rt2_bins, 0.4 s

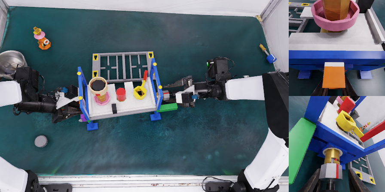R 328 -100 53, 6 94 -33, 81 15 57, 47. L 277 199 37, 13 -81 -57, -99 -15 0, 21. Camera -14 21 724, 44 -5 -90, -2 -100 5

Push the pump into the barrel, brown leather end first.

0 128 128 128 128 129 128 128 128 128 128 128 128 128 255
